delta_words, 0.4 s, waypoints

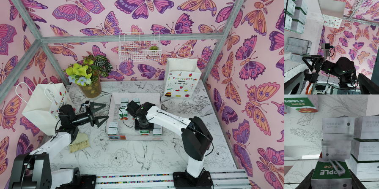R 9 805 395, 3 98 20, 100 -2 -3, 50. L -204 682 428, 91 8 42, 1 -99 17, 92. Camera 919, -1 78 62, 100 1 0

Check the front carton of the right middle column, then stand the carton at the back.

R right 1 up 98 near 4 ccw 12 tipleft 3 close 11 L right 1 up 1 near 1 cw 1 open 1
